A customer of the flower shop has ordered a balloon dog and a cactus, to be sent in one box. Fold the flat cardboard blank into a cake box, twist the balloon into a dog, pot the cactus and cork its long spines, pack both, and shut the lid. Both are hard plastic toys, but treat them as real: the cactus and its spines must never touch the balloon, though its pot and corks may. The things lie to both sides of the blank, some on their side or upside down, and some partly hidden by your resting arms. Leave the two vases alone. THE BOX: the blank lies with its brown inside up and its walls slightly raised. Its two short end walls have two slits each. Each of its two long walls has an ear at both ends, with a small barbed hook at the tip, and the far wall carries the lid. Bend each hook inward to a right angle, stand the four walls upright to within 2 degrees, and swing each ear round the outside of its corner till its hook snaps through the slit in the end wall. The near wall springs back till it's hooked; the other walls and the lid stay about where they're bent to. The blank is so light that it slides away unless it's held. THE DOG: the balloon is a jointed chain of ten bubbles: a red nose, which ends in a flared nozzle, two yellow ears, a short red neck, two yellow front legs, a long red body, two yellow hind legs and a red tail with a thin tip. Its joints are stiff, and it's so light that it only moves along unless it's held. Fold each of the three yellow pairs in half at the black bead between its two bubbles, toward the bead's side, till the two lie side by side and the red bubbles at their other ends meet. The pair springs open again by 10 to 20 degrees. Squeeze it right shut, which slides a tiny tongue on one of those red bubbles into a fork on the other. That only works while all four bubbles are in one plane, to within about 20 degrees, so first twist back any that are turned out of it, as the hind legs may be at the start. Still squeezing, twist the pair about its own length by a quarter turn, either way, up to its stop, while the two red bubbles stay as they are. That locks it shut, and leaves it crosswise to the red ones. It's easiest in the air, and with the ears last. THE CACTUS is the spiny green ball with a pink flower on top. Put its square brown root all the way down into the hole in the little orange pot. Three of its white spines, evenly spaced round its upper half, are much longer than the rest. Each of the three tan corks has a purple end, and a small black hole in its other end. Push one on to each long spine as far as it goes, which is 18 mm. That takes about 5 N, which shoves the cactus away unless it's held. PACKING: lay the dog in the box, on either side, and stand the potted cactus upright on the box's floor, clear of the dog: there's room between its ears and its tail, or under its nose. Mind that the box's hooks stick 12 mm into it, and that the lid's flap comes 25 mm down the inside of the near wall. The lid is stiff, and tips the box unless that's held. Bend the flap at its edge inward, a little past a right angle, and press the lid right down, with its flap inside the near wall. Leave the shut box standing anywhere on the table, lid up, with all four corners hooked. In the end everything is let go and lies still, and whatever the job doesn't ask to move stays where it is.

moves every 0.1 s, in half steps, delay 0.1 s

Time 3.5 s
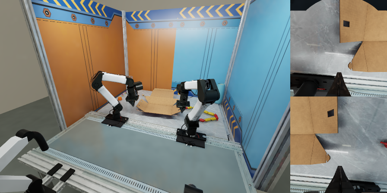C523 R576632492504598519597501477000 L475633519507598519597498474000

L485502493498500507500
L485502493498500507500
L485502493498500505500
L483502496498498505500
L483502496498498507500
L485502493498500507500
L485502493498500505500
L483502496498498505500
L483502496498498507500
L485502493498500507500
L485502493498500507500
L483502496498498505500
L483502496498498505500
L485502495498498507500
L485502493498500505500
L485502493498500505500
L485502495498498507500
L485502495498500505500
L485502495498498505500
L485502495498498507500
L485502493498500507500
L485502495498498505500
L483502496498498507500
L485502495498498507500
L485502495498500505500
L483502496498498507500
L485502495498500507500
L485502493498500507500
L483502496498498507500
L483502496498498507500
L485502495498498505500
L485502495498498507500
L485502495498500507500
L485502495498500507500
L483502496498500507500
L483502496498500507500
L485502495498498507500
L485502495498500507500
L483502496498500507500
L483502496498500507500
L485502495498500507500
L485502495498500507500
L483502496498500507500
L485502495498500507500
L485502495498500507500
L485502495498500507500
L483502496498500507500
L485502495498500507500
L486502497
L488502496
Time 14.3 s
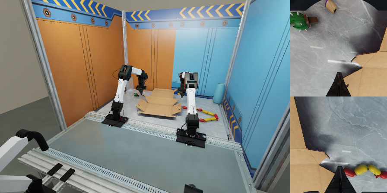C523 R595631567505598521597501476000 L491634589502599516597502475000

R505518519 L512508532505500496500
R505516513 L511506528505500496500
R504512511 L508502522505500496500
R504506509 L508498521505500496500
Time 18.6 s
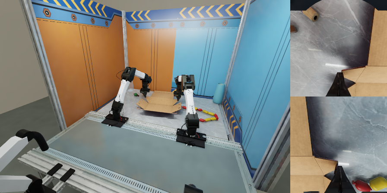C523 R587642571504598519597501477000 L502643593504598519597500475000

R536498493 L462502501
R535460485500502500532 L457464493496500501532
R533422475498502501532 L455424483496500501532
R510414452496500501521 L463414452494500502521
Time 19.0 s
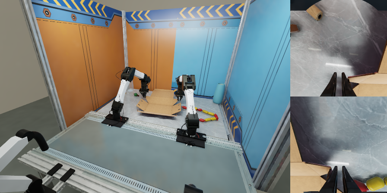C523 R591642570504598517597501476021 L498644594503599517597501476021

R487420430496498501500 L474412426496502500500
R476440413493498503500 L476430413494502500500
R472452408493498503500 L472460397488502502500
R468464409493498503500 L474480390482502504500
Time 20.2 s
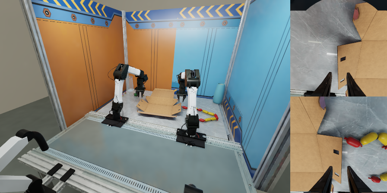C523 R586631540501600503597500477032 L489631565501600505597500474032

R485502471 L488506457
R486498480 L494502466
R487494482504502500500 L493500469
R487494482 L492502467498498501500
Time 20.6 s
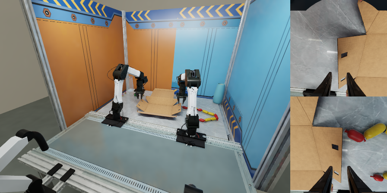C523 R585634535500600500597500477032 L487634561500600502597501474032

R489494481 L492502467
R489494481 L493502469
R491490486 L492498473
R491488493 L494494479
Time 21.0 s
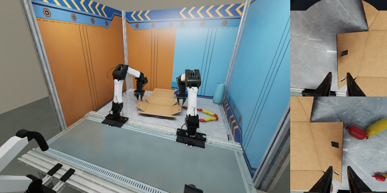C523 R584635533500600499597500477032 L487636559499600501597501474032

R491486493 L495492481
R493488492 L495492481
R492488490 L492492479
R492488490 L492492479
R492486490 L492492479
R492486490 L492492479
R492486490 L492492479
R492486490 L492492479
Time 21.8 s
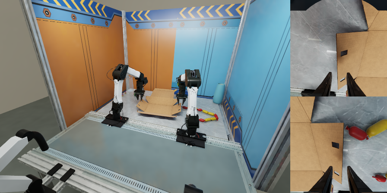C523 R584635534500600500597500477032 L487636559500600502597501475032

R492486490 L494492483
R492486490 L495496487
R495488491 L494502489
R496492495 L495504491
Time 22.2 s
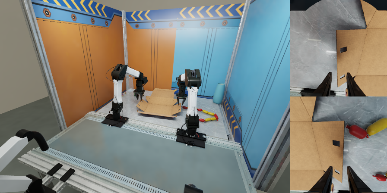C523 R583634533500600502597500477032 L487634558501600503597500475032

L495504491
R499504498 L495502493
R499504498 L495502493
R499504498 L495502493
R499504498 L495502493
L495502493
L495502493
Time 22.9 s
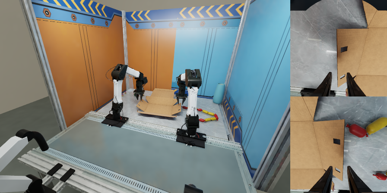C523 R583633532500600502597501476032 L487635557500600503597500475032

L495502493
L498500494
L499500496
hold
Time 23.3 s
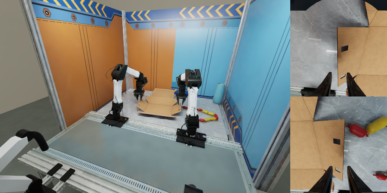C523 R583634532500600502597501476032 L486635557500600502597501475032

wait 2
R500518500 L502516499
R500538500 L504534499
R500552500 L506550498
R500556504 L510556505
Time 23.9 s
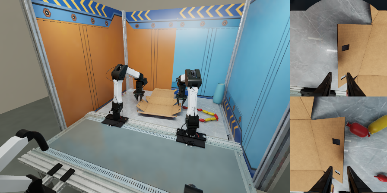C523 R583637531500600502597501476032 L486637555499600501597501475032

R500542511 L512542510
R500528511 L513530512
R486516514 L526516507
R470508511 L537510501
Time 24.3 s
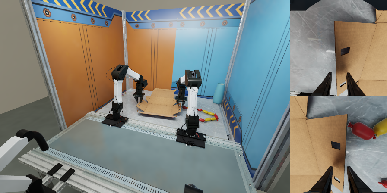C523 R583640532500600504597501476032 L487641555500600502597500475032

R464496511 L542496497
R464482513 L544480503
R456472519499502509500 L554470501496500491500
R446468520499500515500 L565466501497500482500
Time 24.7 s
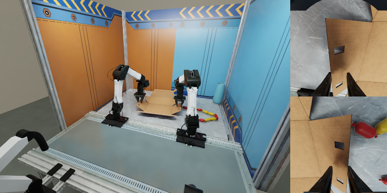C523 R580639532503600503597497476032 L488639553495600501597505475033

R435470520501500521500 L573470496496502478500
R427472521502498527500 L581472493494502472500
R420478519503498531500 L589472492493502469500
R415478523504498533500 L595474492492502467500
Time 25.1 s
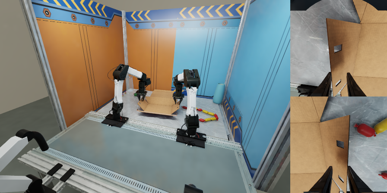C523 R576634534502600503597499475032 L492635552497600501597503476033

R412482527504498535500 L599478491491502465500
R408482528504498535500 L601482490491502465500
R404490529505498537500 L603490489491502465500
R402496530505496537500 L607496488490502463500
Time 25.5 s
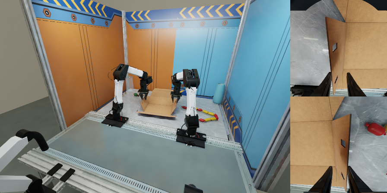C523 R570630535494600505597507475032 L499631551505600500597495476033

R402506530504496535500 L609504489491502465500
R405512531503496531500 L609510489491502469500
R423514529501498525500 L590510496493502475500
R441510524501498521500 L573508500494502479500
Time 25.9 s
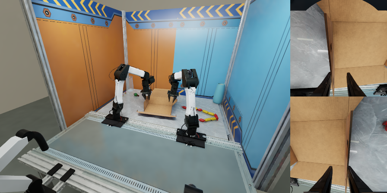C523 R561630537487599507596515476032 L507631548512599498596487476033

R455508521503498518500 L560506505495502481500
R456508521503498518500 L558506506495502481500
R480506516502496516500 L534504511496504482500
R502504510500496513500 L511502517497504486500
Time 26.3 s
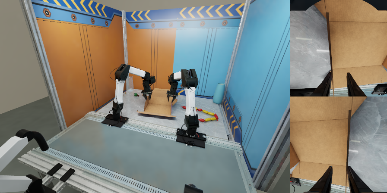C523 R560630537486599507595515474032 L509631548513599497596487477033

R518494504500496511500 L494492519498504488500
R532484499500494506500 L482482520499504492500
R529456498 L483452517502504495500
R518426496 L492424512502504495500
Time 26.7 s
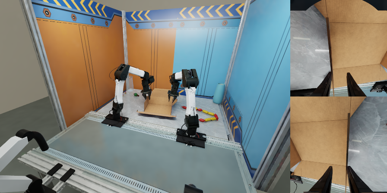C523 R563629537482598506595519474032 L507630550516599495596483477033

R506428500 L501432508502506495500
R502448499 L503454507502504495500
R503478490 L496482501
R503488490 L497492503
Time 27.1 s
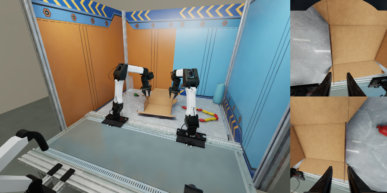C523 R564622539482598508595519476032 L507622550518598497595482476033

R503488497 L501492508
R502488499 L504492509
R503488501 L504492511
R503488501 L504492511
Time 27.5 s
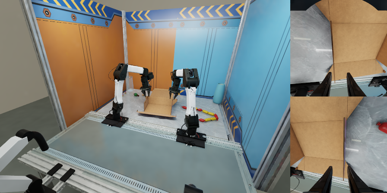C523 R564622537482598506595518475032 L506622549516599495596483476033

R503488501 L504492511503502497500
R503488501 L504492511503502497500
R503488501 L504492511503502497500
R503488501 L505492513505502496500
R503488501 L507492512505502496500
R503488501 L507492512505502496500
R503488503 L507492512
R503490503 L507492512
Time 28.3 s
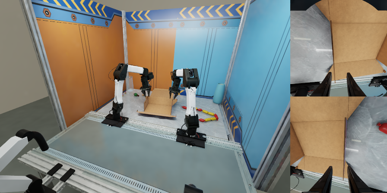C523 R564621537482598506595519477032 L506622549516599495595483476033

R501492504 L507492512
R501492504 L507492512
R501492504 L506492511
R501492504 L504494509
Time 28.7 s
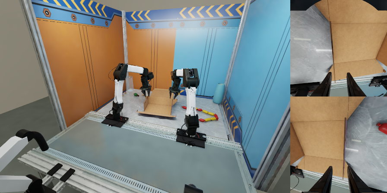C523 R564621537482598506595519477032 L506622550517598496595483475033

R501492504 L502496506
R501494504 L501498504
R501494504 L501498504
R501494504 L501498504
R501494504 L501498504
R497494503504488499540 L497496533501502487512
R493496503503474497540 L492492563505502473512
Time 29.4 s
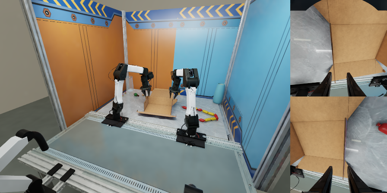C523 R564621537482598506596519477042 L506621550517598496595482475036

R491496504503470497528 L493492567504504471506
R489500504502464495509 L499494571506508466500
R485508501500458494505 L506494568507512461500
R487516499497462493500 L510498556506514464500
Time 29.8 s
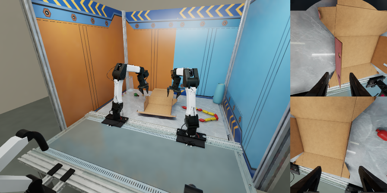C523 R563618538481598507598519491080 L502620562530595499593470476044

R487522500496460491500 L512506566505512462500
R487528500496456489500 L520514571504514460500
R490528502496464489500 L522520560502514465500
R490526502496460489500 L527526567503514463500
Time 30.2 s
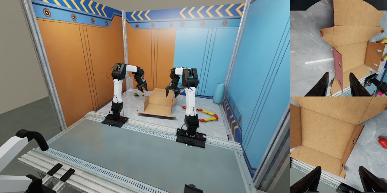C523 R561617538482598506598518511080 L501619573546589501586456473044

R493524503496458489500 L538522573505514457500
R493524503496464491500 L537518565507512461500
R492526501496462489500 L541524570506512459500
R492526501496458489500 L546528570507512455500
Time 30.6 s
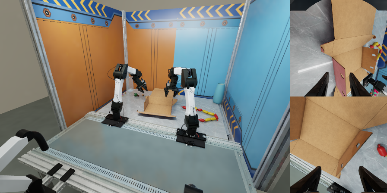C523 R559617538483598504595515529080 L502623582559581501577444471044

R493526503496462489500 L546526566508512459500
R493528503496460489500 L545530569507510457500
R492528501496458489500 L550528571508510454500
R492526501496462489500 L549522567510510458500
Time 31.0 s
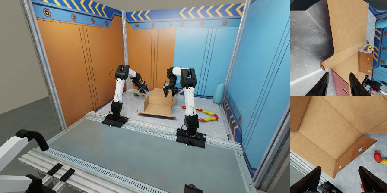C523 R557617539485599503588512546080 L506629592572570500566432468044

R490526502498460488500 L548528570511510455500
R490526502497458486500 L546528572510510453500
R493526503496462489500 L542524566509510456500
R491528504495458487500 L531514544505508468500
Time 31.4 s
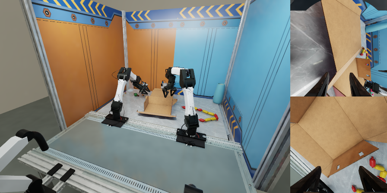C523 R555617539487599503578509562080 L512635602583556501553423464044

R492528501495452487500 L522500519502506478500
R487528500497446486500 L517490506503506484500
R487528500496444484500 L514494503501506487500
R488528502498442484500 L511498502500506489500
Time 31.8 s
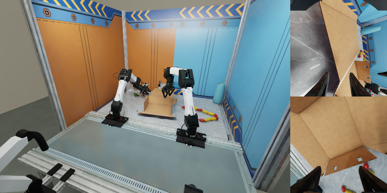C523 R553617539489599502562505578080 L513636606587550501546420462044

R488530502498442484500 L511500502501504491500
R490548502496442484500 L511502502501504491500
R489564504496444484500 L511506500499504492500
R493592505495460487500 L510506498499504492500
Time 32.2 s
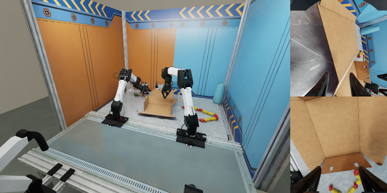C523 R550618540493600502538501593080 L514635607587549501546420461044

R499616503494474489500 L508506499497504493500
R502626506495486491500 L510506498497504493500
R500596511499492492500 L509506496497504493500
R499586515502496493500 L509506496497504493500
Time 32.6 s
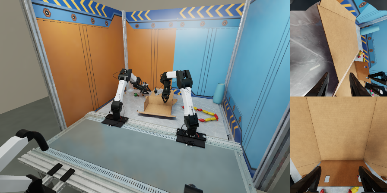C523 R550630539495600499525502597080 L514635607587549502546420461044

R499578513500498496500 L510506498497504493500
R500582504498498494500 L509506496497504493500
R501580502495498493500 L510506498497504493500
R502574499495498493500 L508506499497504493500
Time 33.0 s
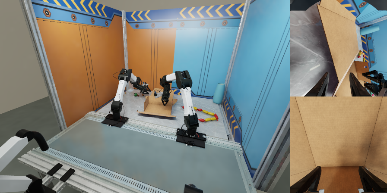C523 R550637540495600502524500597080 L514635607587549502546420461044

R502562499495498493500 L509506496497504493500
R503558497495500493500 L510506498497504493500
R504556494493500494500 L510506498497504493500
R505558492493500492500 L508506499497504493500
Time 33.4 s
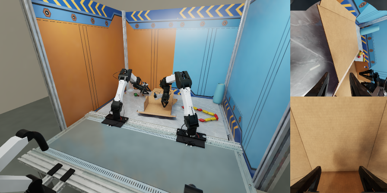C523 R549641541495600503524499597080 L514635607587549502546420461044

R505560490493500492500 L509506496497504493500
R505560490493500492500 L509506496497504493500
R507554489491500493500 L507506497497504493500
R505548490491500493500 L510506498497504493500
